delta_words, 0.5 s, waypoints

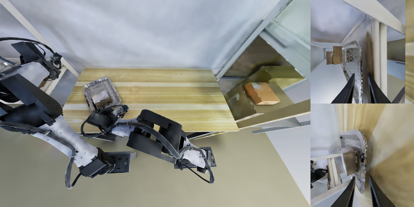R -287 533 226, -44 54 71, 32 84 -44, 30. L -647 388 413, -77 50 40, 54 84 -2, 27. Camera 567, 3 88 47, 100 -3 0

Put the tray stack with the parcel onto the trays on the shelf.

R right 60 up 48 near 15 ccw 2 tipright 3 open 1 L right 80 up 36 near 7 cw 3 open 7
